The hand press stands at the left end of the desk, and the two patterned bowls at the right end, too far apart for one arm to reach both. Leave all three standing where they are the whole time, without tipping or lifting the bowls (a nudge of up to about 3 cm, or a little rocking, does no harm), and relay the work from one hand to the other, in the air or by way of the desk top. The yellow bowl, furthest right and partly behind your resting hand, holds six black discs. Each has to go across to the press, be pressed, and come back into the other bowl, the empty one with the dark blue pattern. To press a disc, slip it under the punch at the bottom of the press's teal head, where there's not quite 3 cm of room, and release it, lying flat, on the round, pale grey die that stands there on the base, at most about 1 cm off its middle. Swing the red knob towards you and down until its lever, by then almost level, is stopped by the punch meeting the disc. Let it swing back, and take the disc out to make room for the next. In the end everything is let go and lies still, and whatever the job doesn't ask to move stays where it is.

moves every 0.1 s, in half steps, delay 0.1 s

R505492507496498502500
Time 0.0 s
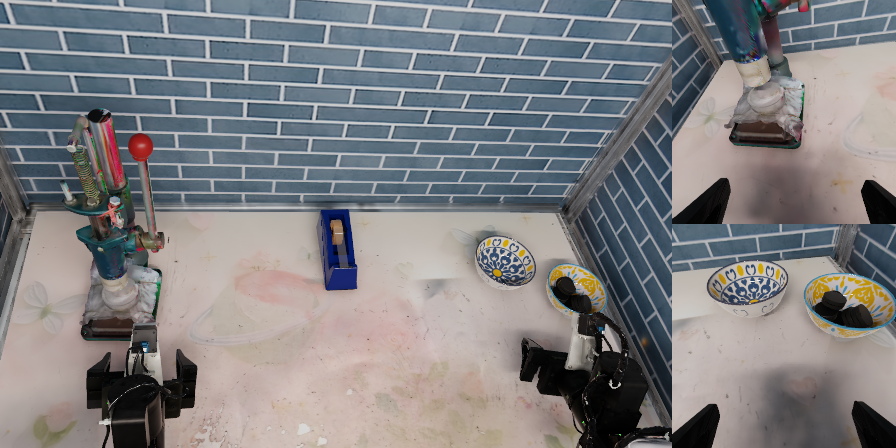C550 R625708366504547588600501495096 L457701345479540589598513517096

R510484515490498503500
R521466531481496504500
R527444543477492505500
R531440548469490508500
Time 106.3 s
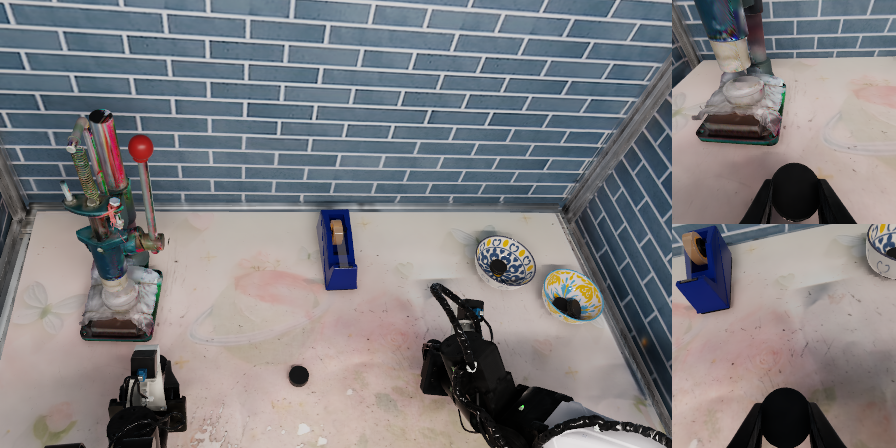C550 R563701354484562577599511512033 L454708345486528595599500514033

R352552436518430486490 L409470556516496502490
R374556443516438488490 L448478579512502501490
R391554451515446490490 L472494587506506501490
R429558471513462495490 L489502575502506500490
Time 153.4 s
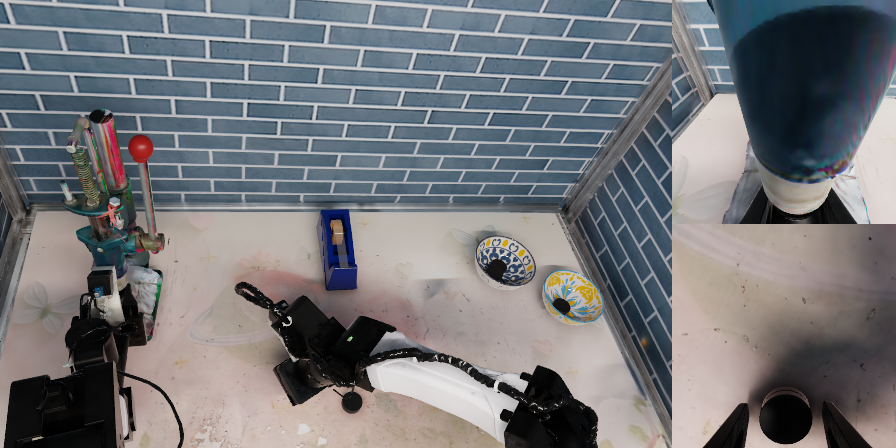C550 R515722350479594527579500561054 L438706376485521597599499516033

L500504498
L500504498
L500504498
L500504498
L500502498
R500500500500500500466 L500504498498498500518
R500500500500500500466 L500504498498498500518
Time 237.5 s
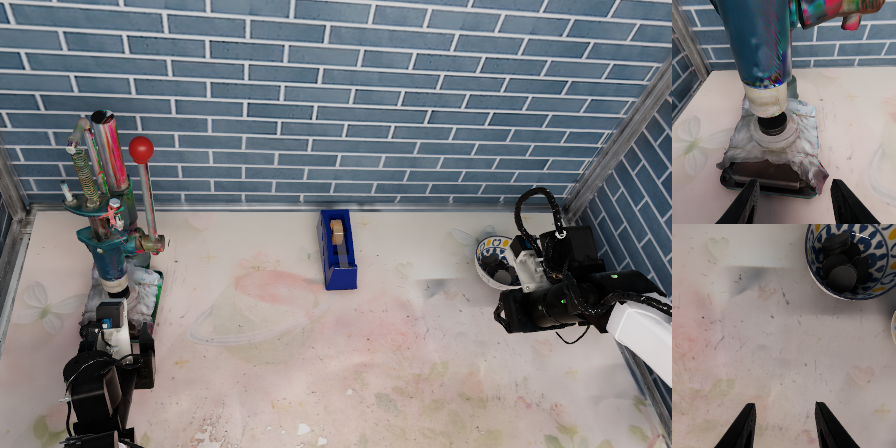C550 R601694370491592538598501520044 L446705359489532594599500512053

L470496529526492501500
L477486521522494501500
L482478516518494500500
L484474512514496500500
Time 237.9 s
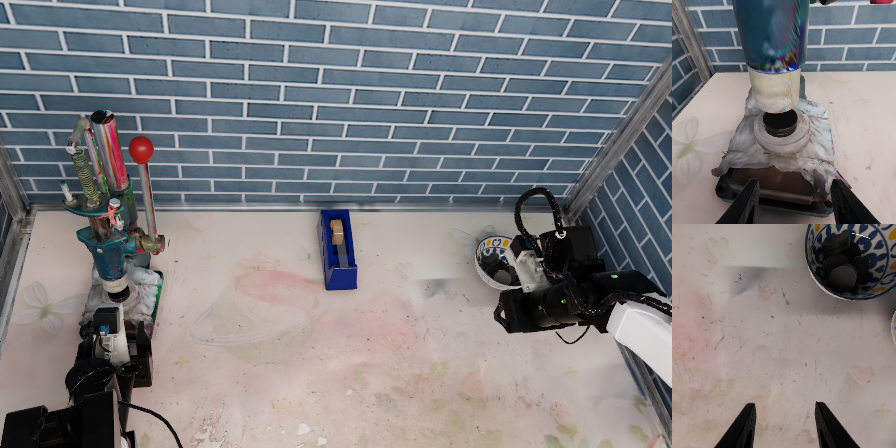C550 R601694370491592538598501520044 L444708361487525596599500513053

L485480510510496499500
L487488507506496499500
L489494507
L491498505
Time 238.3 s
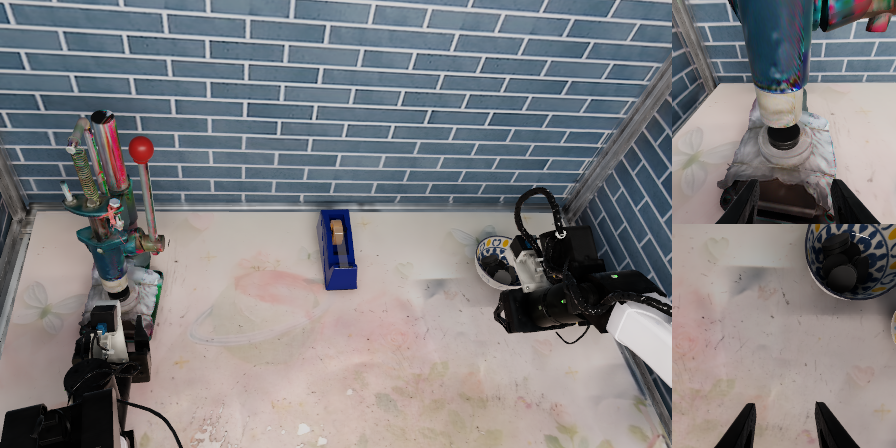C550 R601694370491592538598501520044 L443705362486521597599500514053

L494500503
L496502500
hold
hold
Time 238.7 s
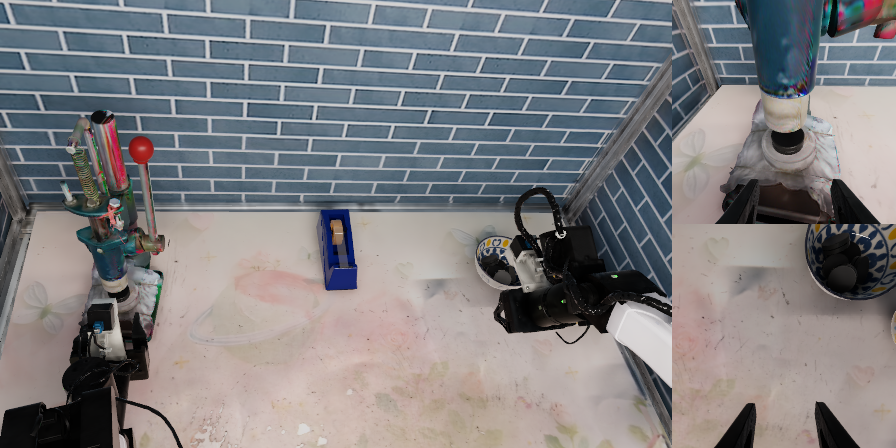C550 R601694370491592538598501520044 L442705362486521597599499515054

hold
L496502514
L491504527
L489506539
L490512537
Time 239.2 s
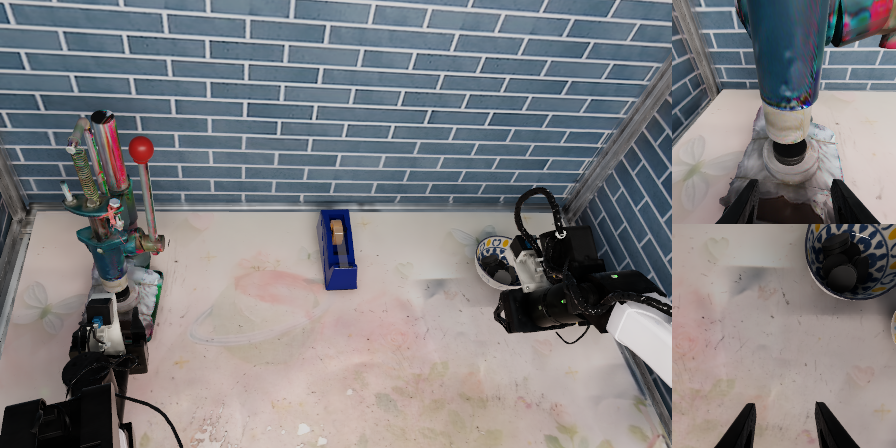C550 R601694370491592538598501520044 L441704366485518597599500515054

L493516529492500497500
L497520524492500497500
L498520520492500497500
L500522516492500497500
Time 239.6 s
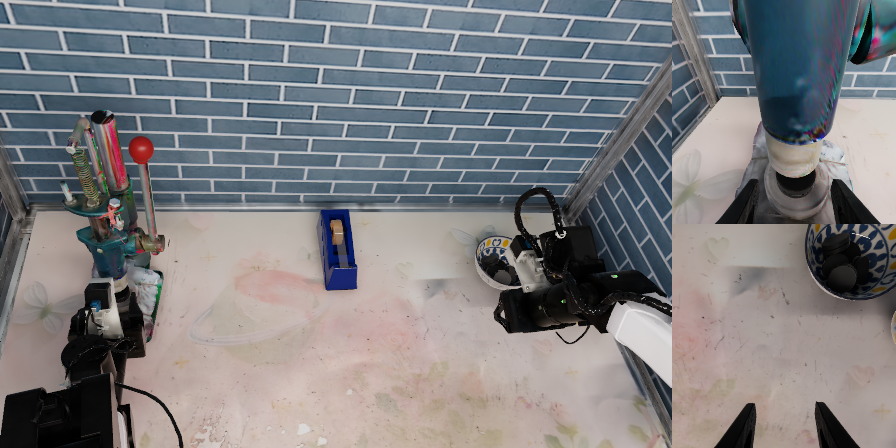C550 R601694370491592538598501520044 L439704371485518597599500516054

L503520512492500497500
L505518513494500497500
L506518515494502497500
L506518517494502499500
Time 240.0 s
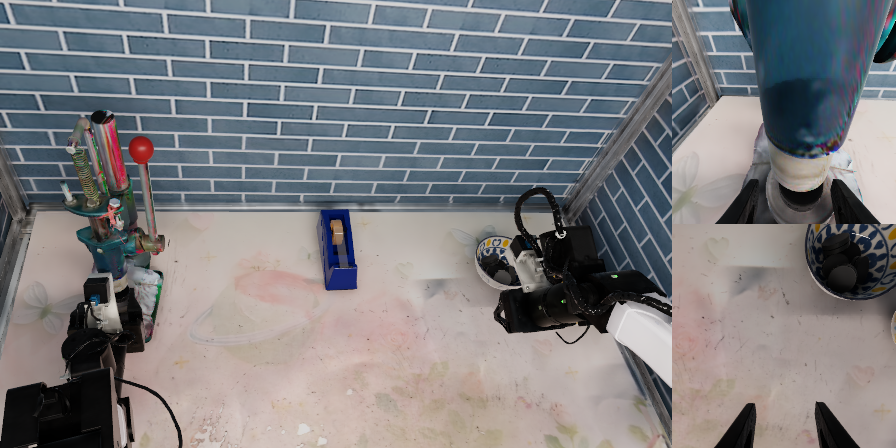C550 R601694370491592538598501520044 L438705373484519597599499517054

L507516511494502499500
L507514505494502499500
L508514501494502499500
L510514501494502499500
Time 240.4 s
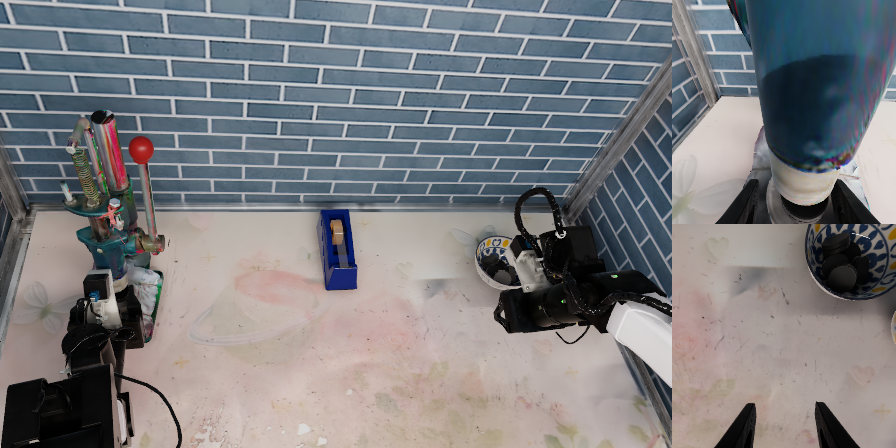C550 R601694370491592538598501520044 L437705375484519597599499517054

L510514501494502499500
L510514501
L506510501
L506508501
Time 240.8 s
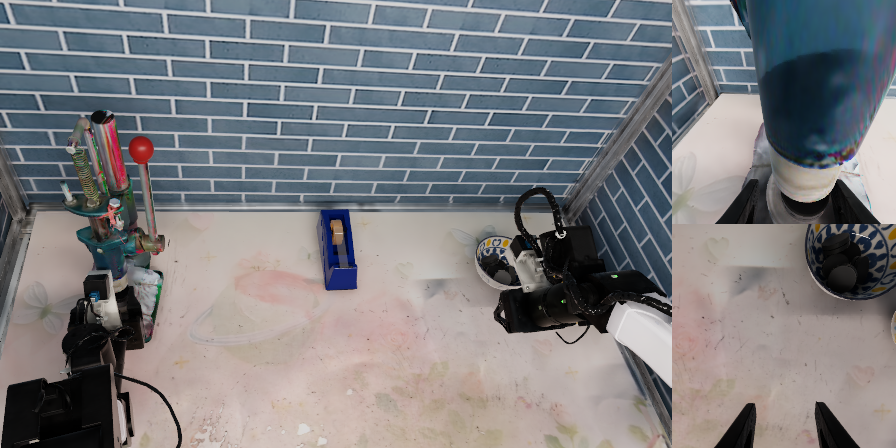C550 R601694370491592538598501520044 L437706374484521596599499517054

L506504501
hold
hold
hold
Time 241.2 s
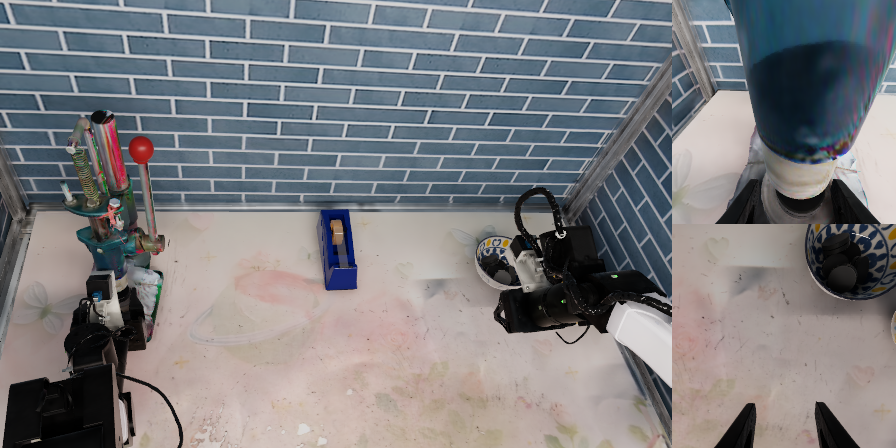C550 R601694370491592538598501520044 L438707374484522596599499516054

hold
L500500500500500500467
L500498500500500500467
L498500500500500500482
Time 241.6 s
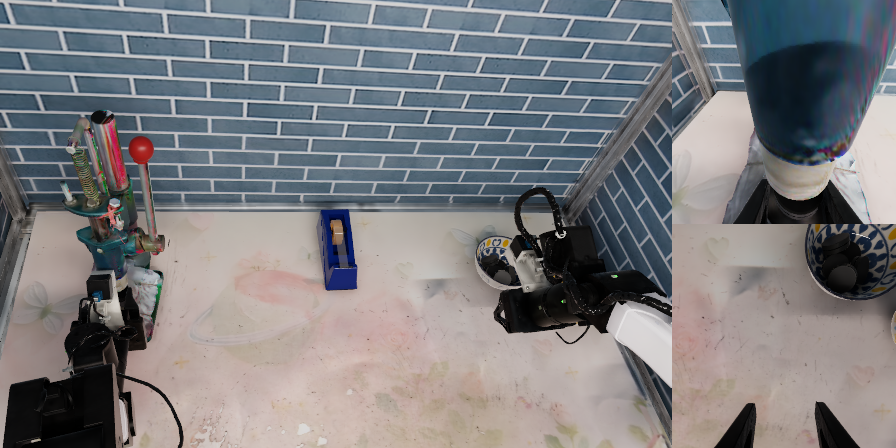C550 R601694370491592538598501520044 L438707375484521596599499516033

L498500500500500500488
L498500500500500500488
L500500500500500500488
L502500484
L505500470
L510500453
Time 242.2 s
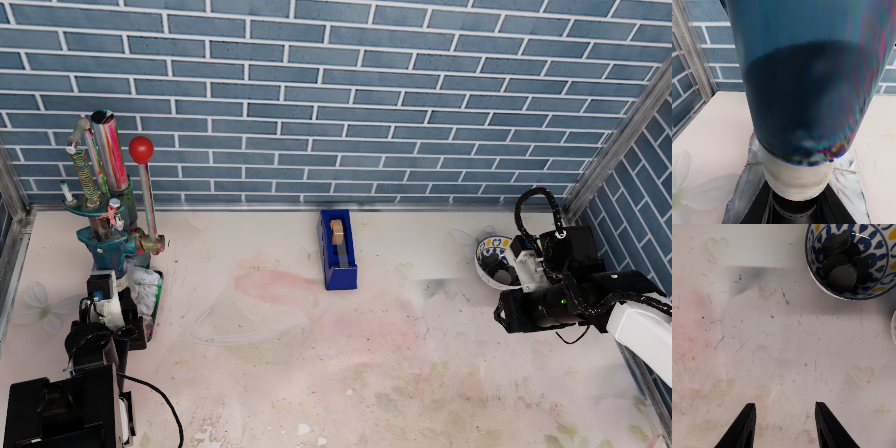C550 R601694370491592538598501520044 L438707374484521597599499516033

L513498443
L515494421
L515490407
L543488394496506500490
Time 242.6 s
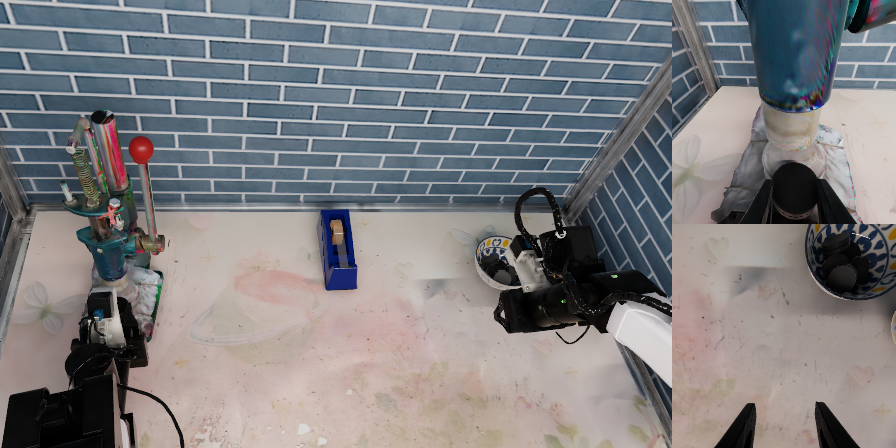C550 R601694370491592538598501520044 L441707363484522596599499517033

L571484396496512502490
L614472435502522504490
L644462477507528505490
L657468500505528505490
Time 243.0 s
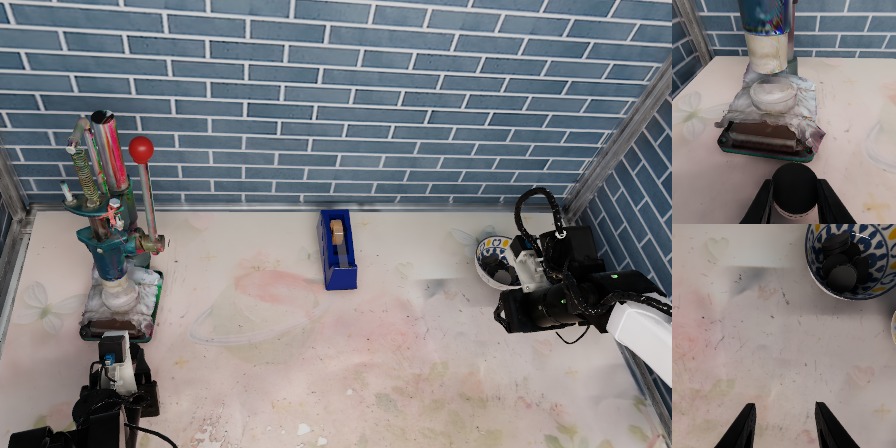C550 R601694370491592538598501520044 L456709350493530595600498508033

L651480498502524504490
L640486494498518502490
L634494492494516499490
L634498494492516499490
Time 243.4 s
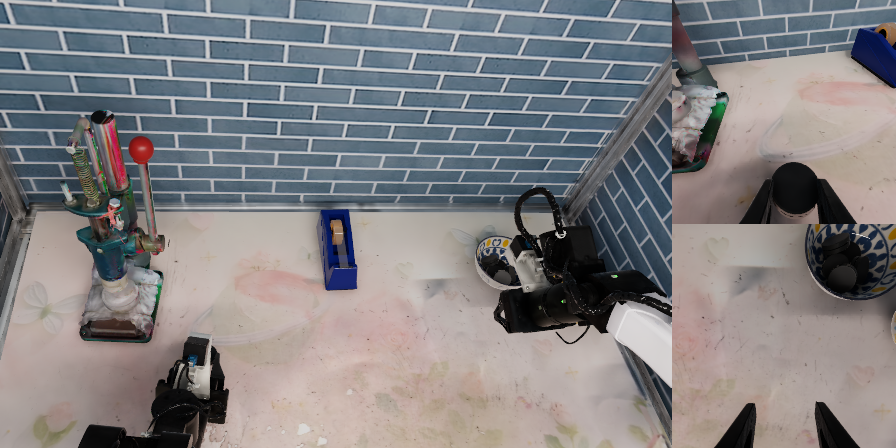C550 R601694370491592538598501520044 L485710350511533594599502488033

L633494500492516497490
L625490503494514497490
L617494502494512497490
L580514501494506497490
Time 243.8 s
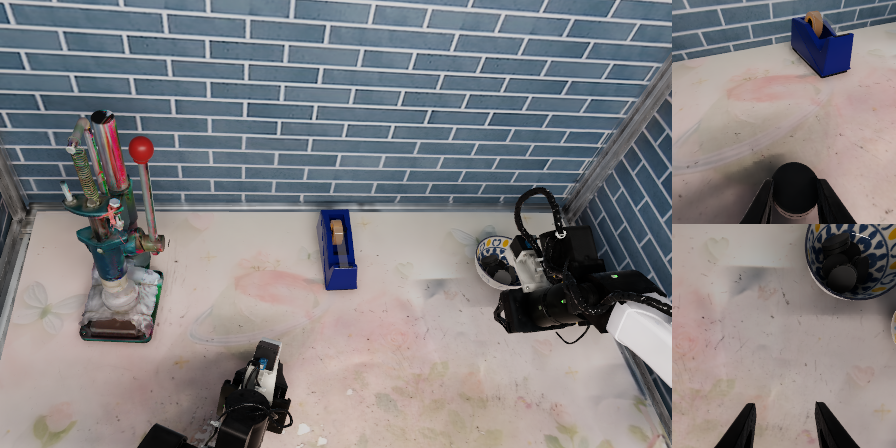C550 R601694370491592538598501520044 L509710349523536590597501474033

L552536500494502497490
L516552498492496499490
L498546502498494498490
L497508508507494493490
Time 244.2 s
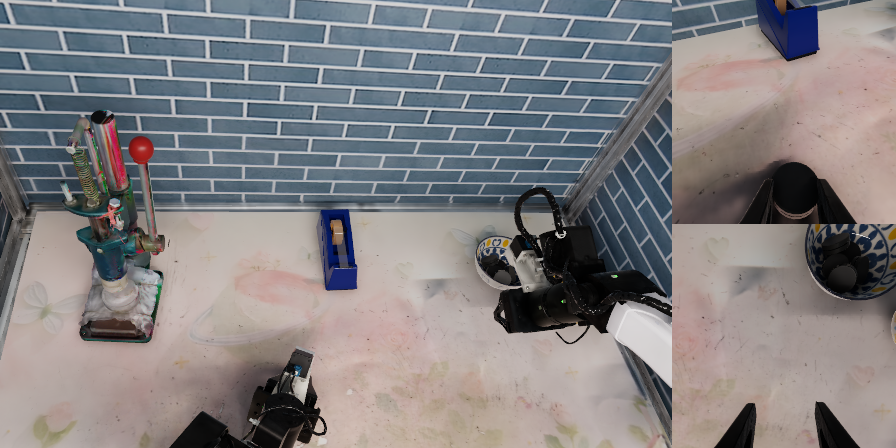C550 R601694370491592538598501520044 L516718348525541587596502471033

L497500506505496495490
L498498500500496496520
L498500500500498496520
L498498500500498498515
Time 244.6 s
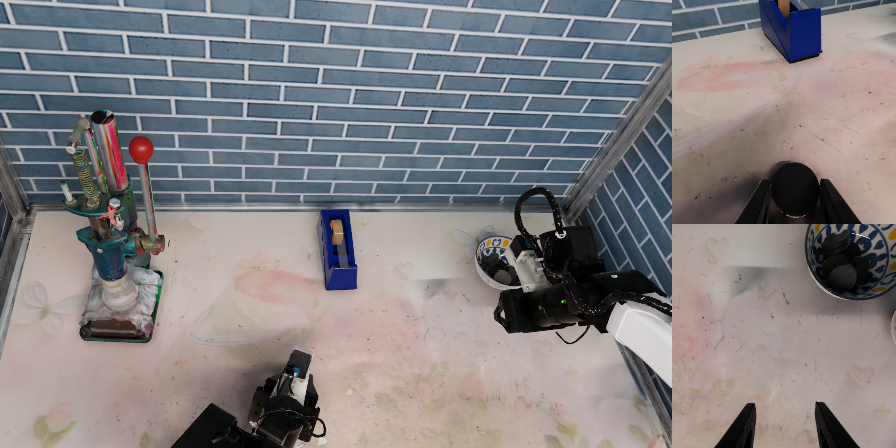C550 R601694370491592538598501520044 L516718349525539589596501472051

hold
hold
hold
R483502494500496500500
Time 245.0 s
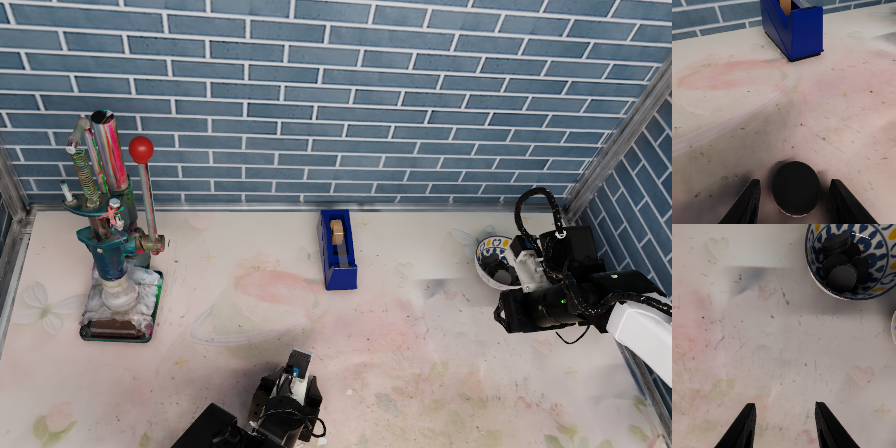C550 R601694370491592538598501520044 L516718349525539589596501473052

R465504490500492500500
R430508480498484500500 L494488483
R407512471498480500500 L490480467
R382518462496474498500 L475462439502498498500
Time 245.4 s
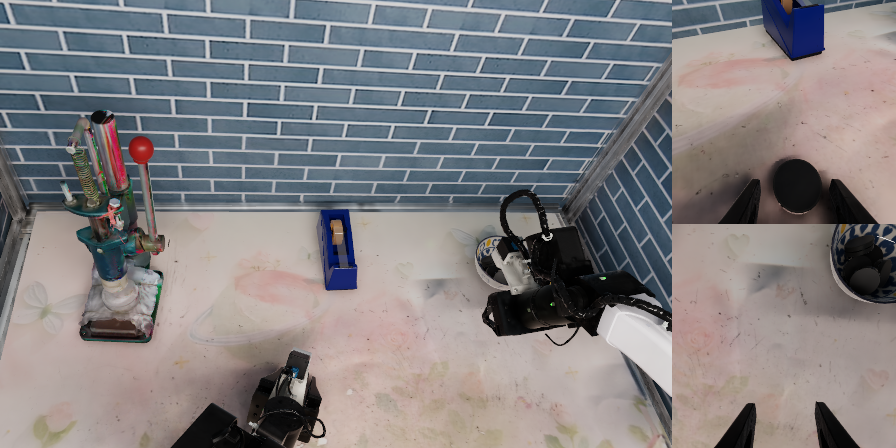C550 R591694367488592537596502528044 L514719347524541588596501473052

R370520459496472498500 L467440424504496496500
R366520460496472498500 L430434431504490496500
R365516464498474498500 L393440447502484498500
R367514466498474496500 L364456460498478502500
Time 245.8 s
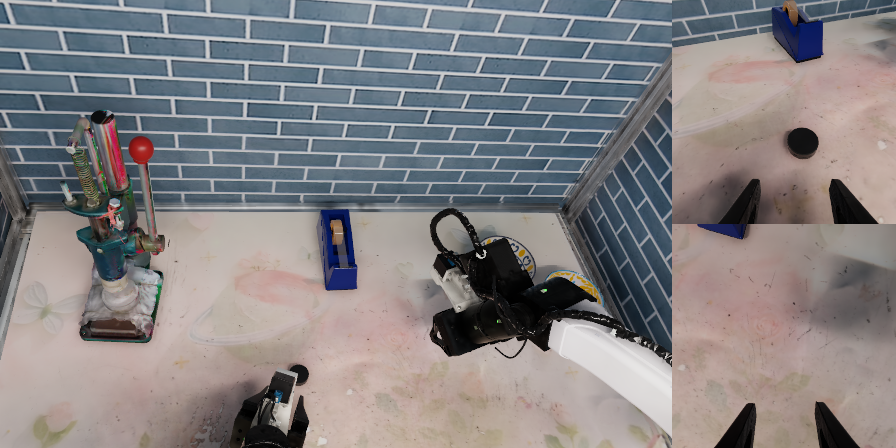C550 R567698360481593531588502547044 L505708336521536591598499478052

R368514462498474496500 L356468461494478503500
R370522460498480496500 L366476456491486505500
R372528457496484496500 L374484455487490505500
R376536457496492496509 L394496455485496504500
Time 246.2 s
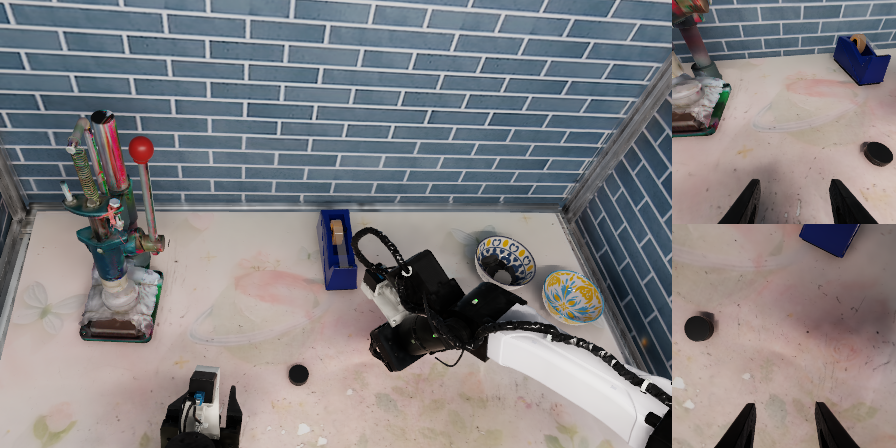C550 R542700353476593528579502561044 L477697332502532595600498499052

R378540459499500494509 L416508458481500504500
R397540468499504494509 L452520464480506502500
R414540476499508494500 L473520473482510502500
R455540493499510494500 L498514486488514501500
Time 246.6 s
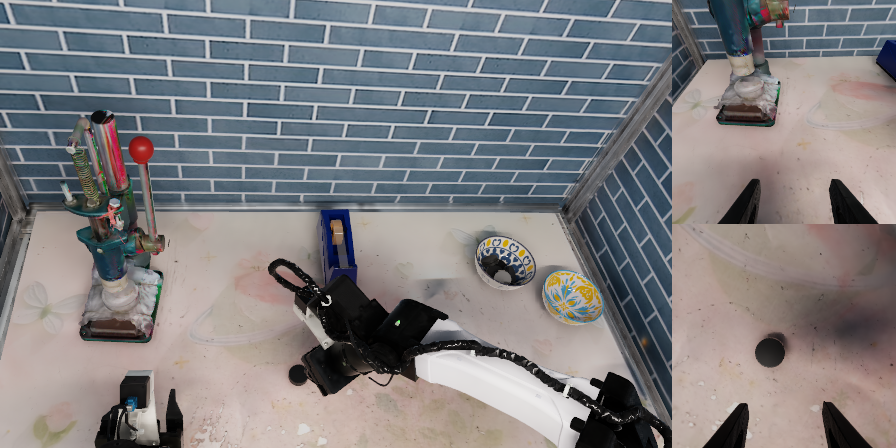C550 R519706346475593526576503565056 L463697327494537593600498507052

R485542506499510494500 L509504495494514501500
R509530513501510494500 L514494502500512502500
R513518514500508496500 L512488503502510502500
R511506513502506498500 L509486505504508502500
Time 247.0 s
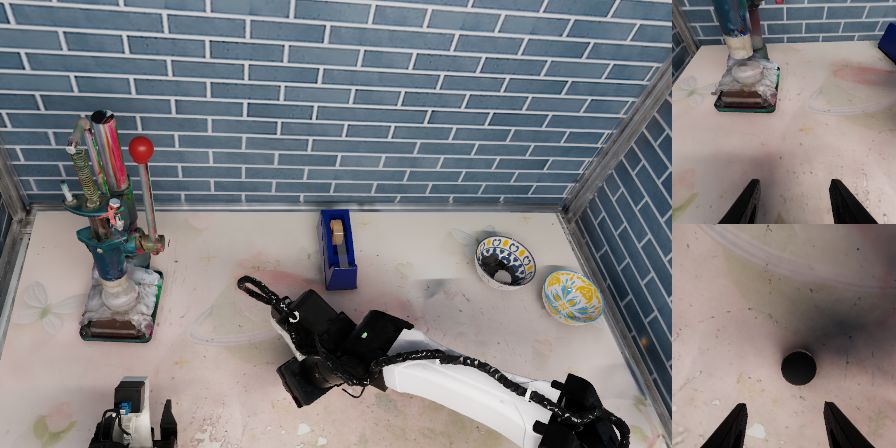C550 R516711345477594525577502563056 L462699326497541591600498505052

R511506513502504498500 L507486505504508502500
R511506513 L505484505504506502500
R511506511 L504486504
R509506509 L500492502
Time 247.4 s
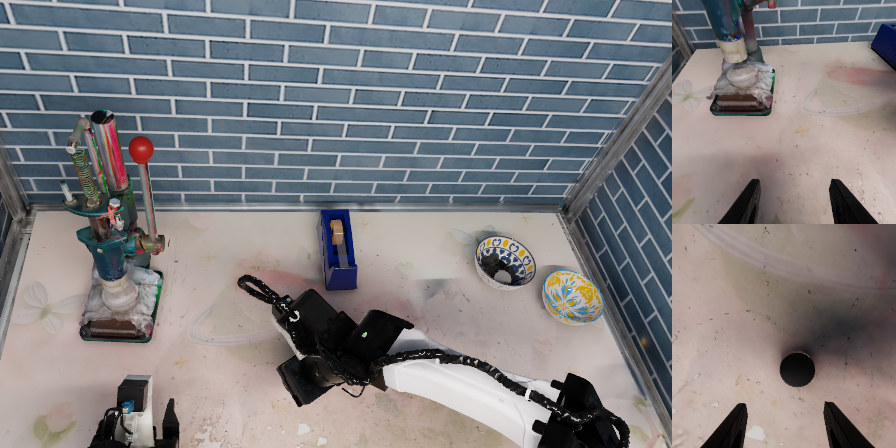C550 R516711346477594526578502562056 L464697327499539592600499501052

R507506505
R504506500 L498504498
R504506498
R504508498
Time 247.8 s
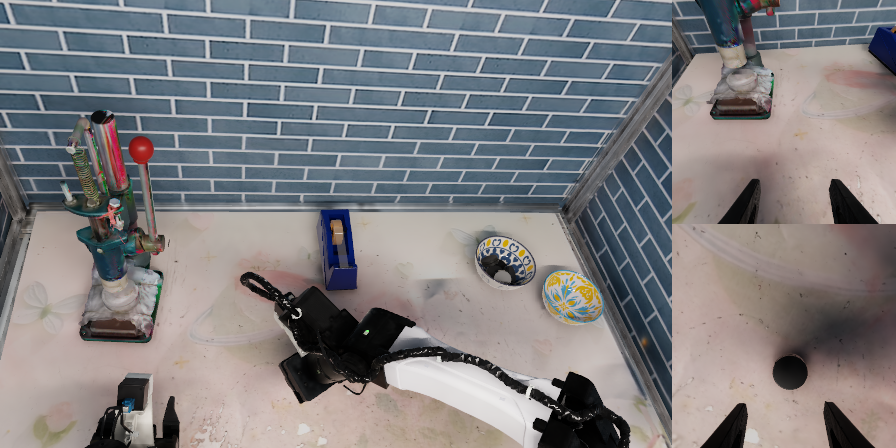C550 R517711347478594527579501562056 L464697327500539592600499501052

R502506498
R502506498
R502504498
hold
hold
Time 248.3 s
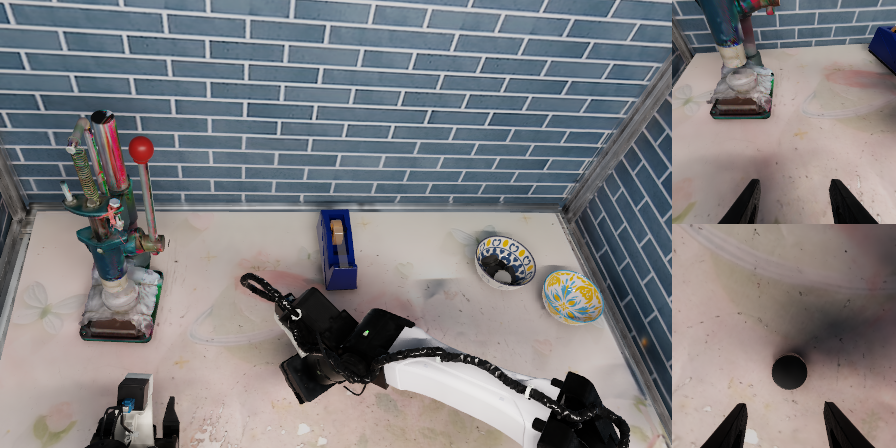C550 R517712346478594527579501562056 L464697327500539592600499501052

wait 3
R497514506
R497528512500502500500
R497528512
R497530512
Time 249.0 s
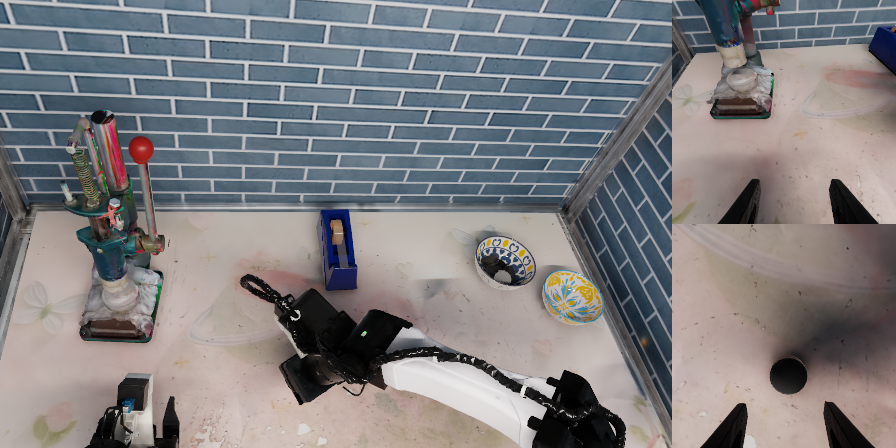C550 R517715347479594526579501561056 L464697327500539592600499501052

R495524509
R493520511
R493518509
R493512507
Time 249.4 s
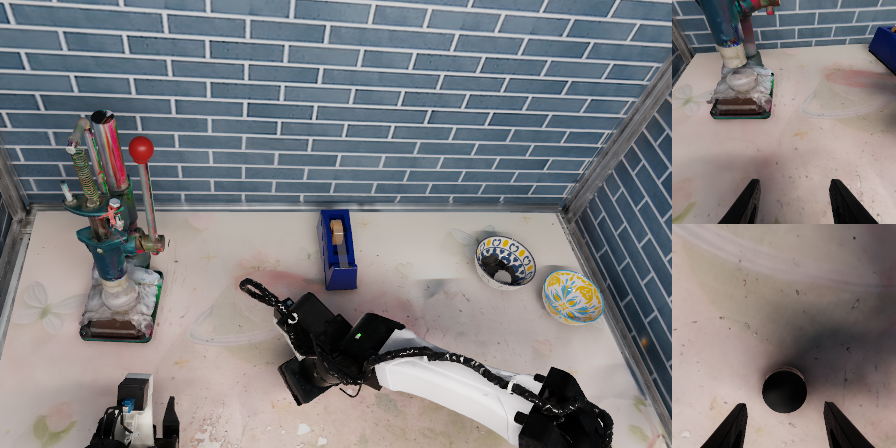C550 R517719349479594526579501561056 L464697327500539592600499501052

R493510507
R493510505
R491512507
R491514507
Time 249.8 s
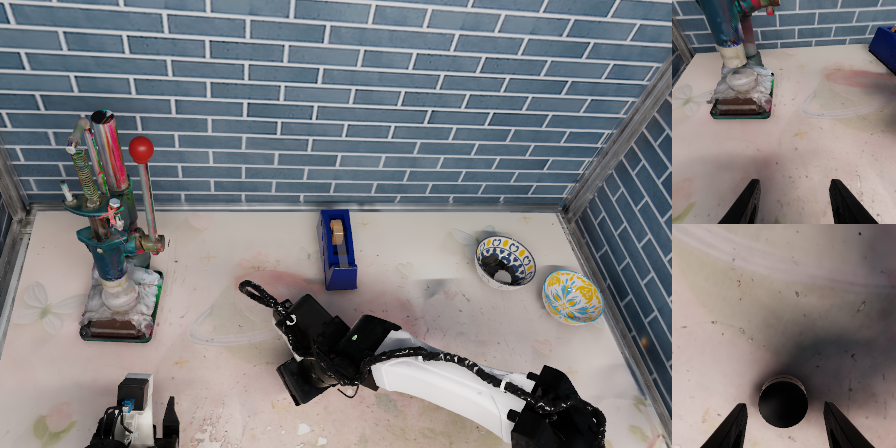C550 R517721349479594526580500561056 L464697327500539592600499501052

R491508507
R493500505
R493496505
R494496503
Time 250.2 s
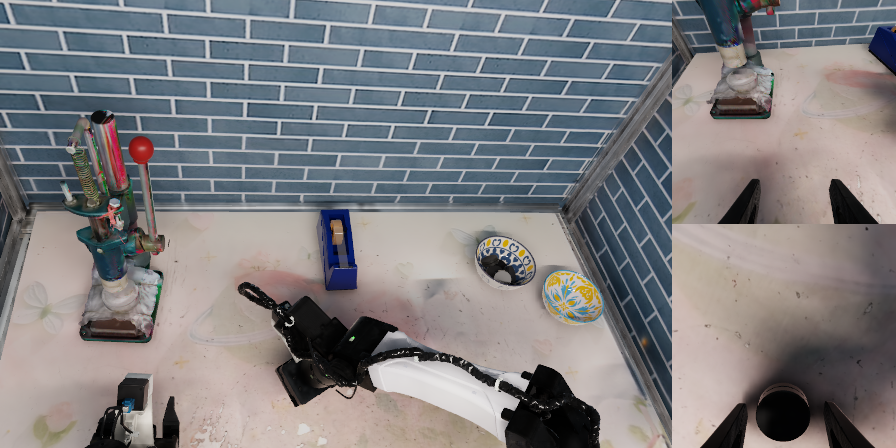C550 R516723350479594526580501561056 L464697327500539592600499501052

R494496503
R494496503
R494496503
R494496503
R496496504
R498496502
hold
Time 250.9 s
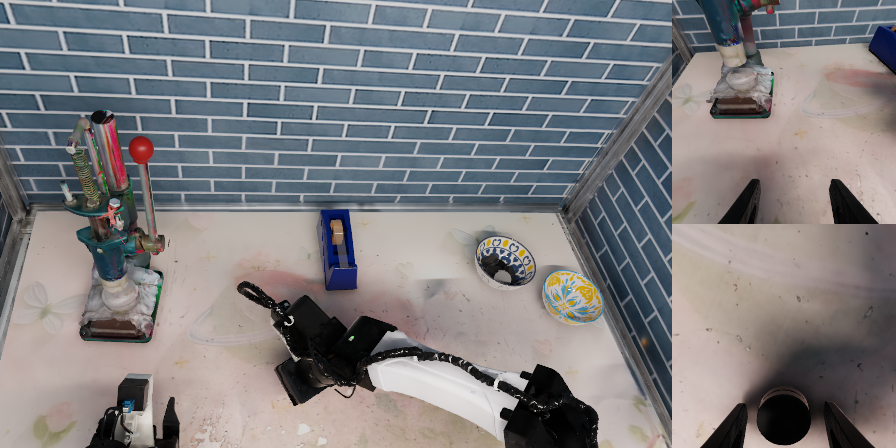C550 R516723350479594527580501561056 L464697327500539592600499501052

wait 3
R498498500
R496496498
R496498498
R496498498
hold
hold
R498498498500500500464
R498498500500500500464
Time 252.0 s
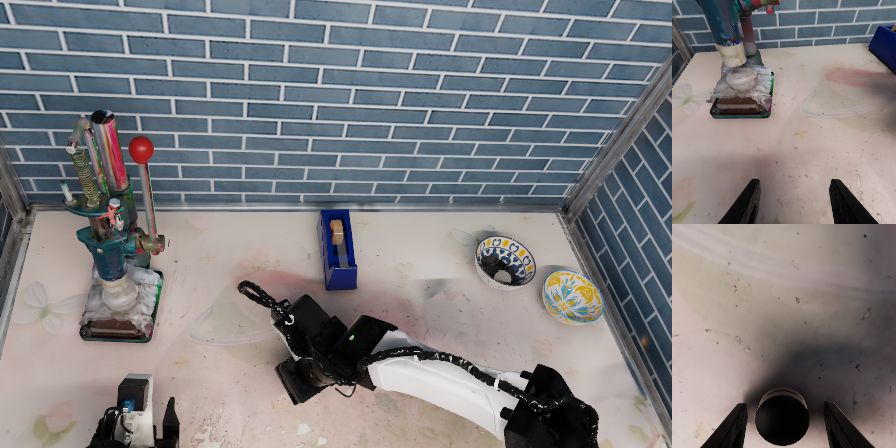C550 R516723350479594527579500561039 L464697327500539592600499501052

R498498500500500500482
R500500498500500500488
R502502498500500500488
R502502498500500500488
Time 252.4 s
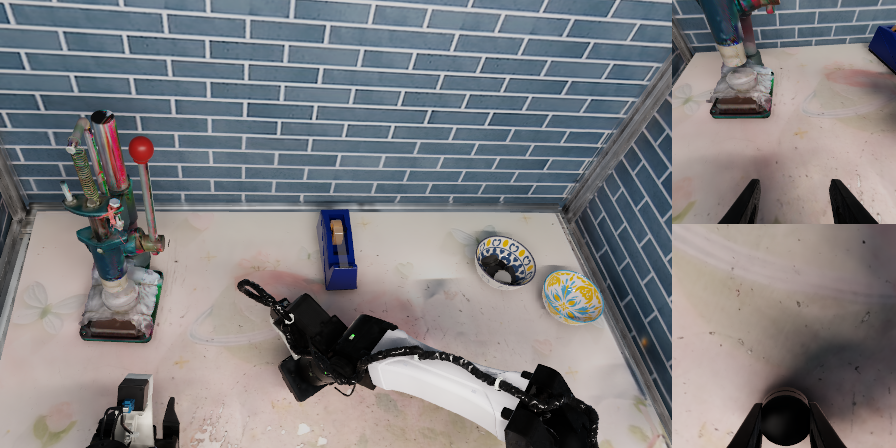C550 R516722351478594527579501561033 L464697327500539592600499501052

R502482498
R502462498
R516424504500504500490
R525388509500506500490
R573386527502518500490
R620392544502528502490
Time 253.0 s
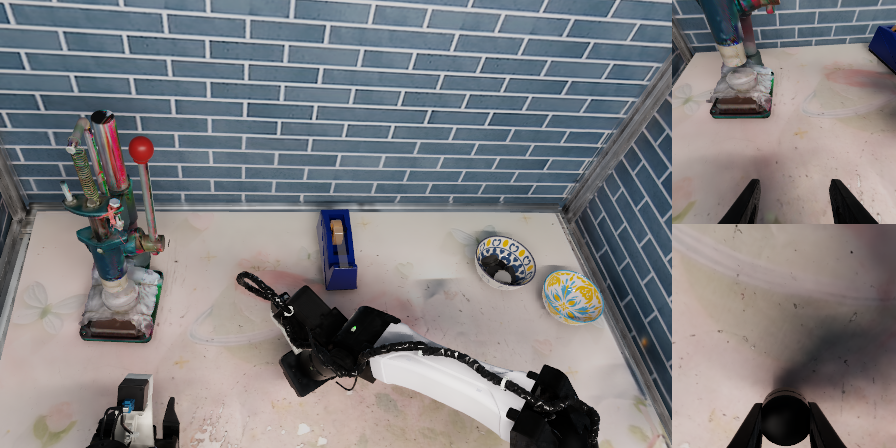C550 R517715352480594526580500560033 L464697327500539592600499501052

R658406557504536502490
R670426562502540500490
R662446559502540500490
R654456556504538500490
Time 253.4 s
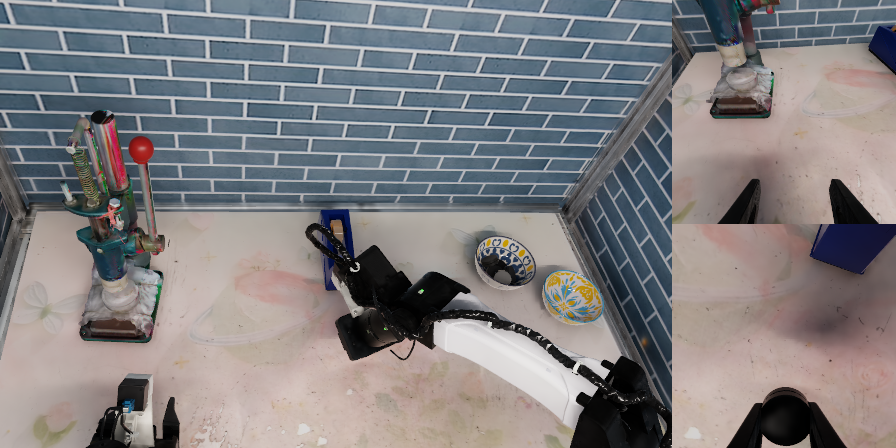C550 R542703363485594531591501542033 L464697327500539592600499501052

R653462554504538498490
R652460560506536501490
R649460568508536501490
R649466568506536501490
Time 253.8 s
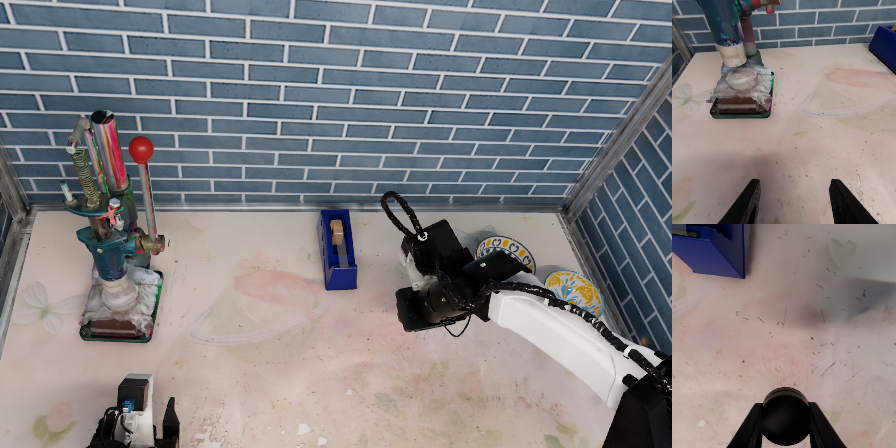C550 R567701374492594533598501522033 L464697327500539592600499501052

R647474572506534501490
R642478573506532501490
R636480578506530499490
R631492582504530498490
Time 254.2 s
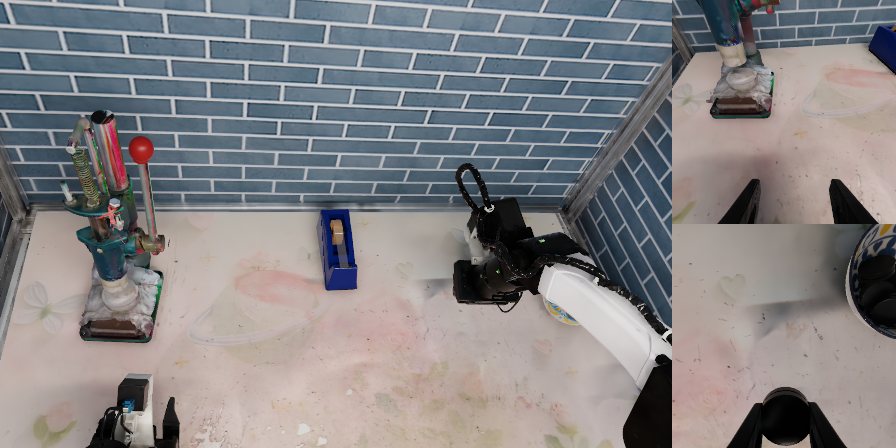C550 R591698388498593538600501501033 L464697327500539592600499501052

R619508570500526498490
R608514557496524498490
R580510538496516500490
R557502527496512500490
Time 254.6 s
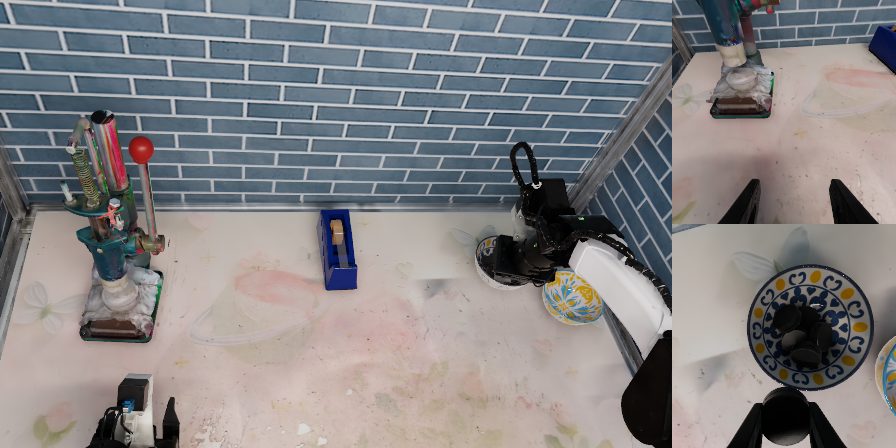C550 R610700400504592538599501485033 L464697327500539592600499501052

R529500509496506500490
R512498501
R503502492
R501502494
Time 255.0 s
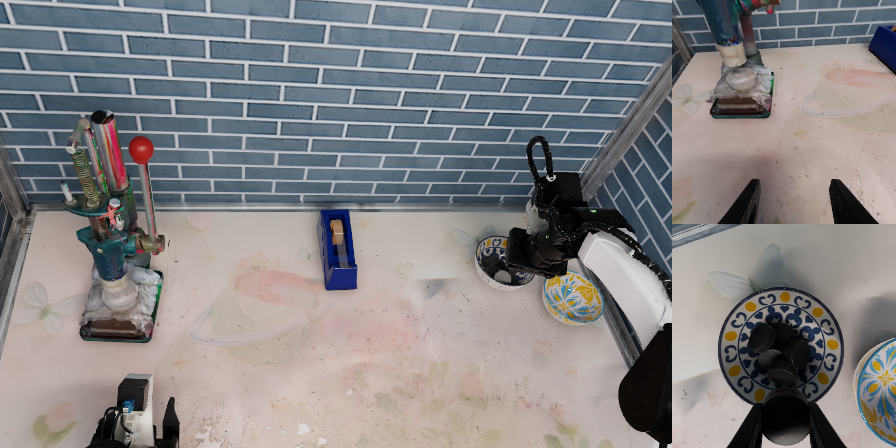C550 R614699402506592538598501483033 L464697327500539592600499501052

R498500496
R498500496
hold
hold
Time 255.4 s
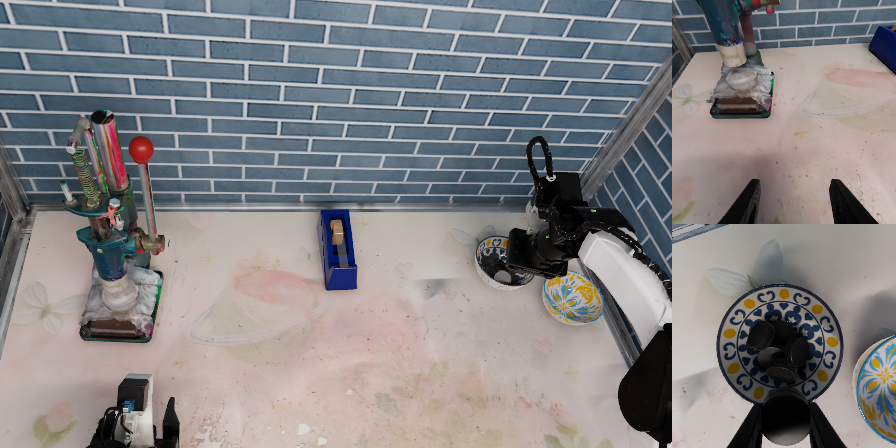C550 R614700401506593537598501483033 L464697327500539592600499501052

hold
hold
hold
R508508515502496500490
R517514530504494498490
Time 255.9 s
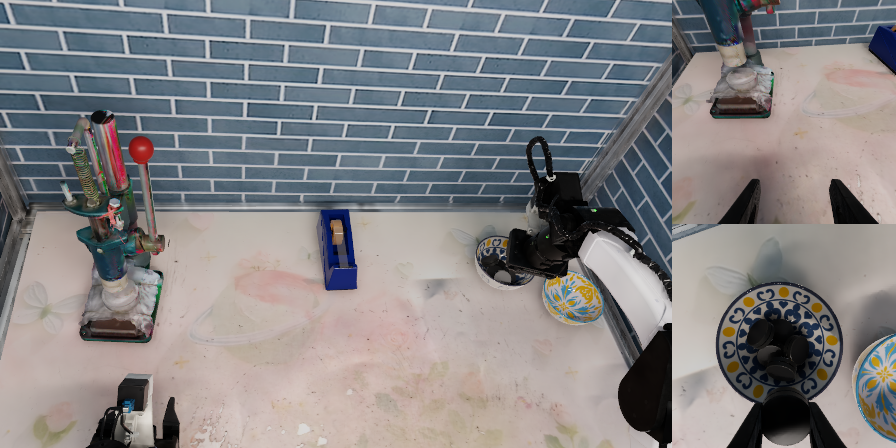C550 R614700401506593537599501483033 L464697327500539592600499501052

R526526551506490499490
R538532567508488499490
R531538562508490499490
R521540547508494499490
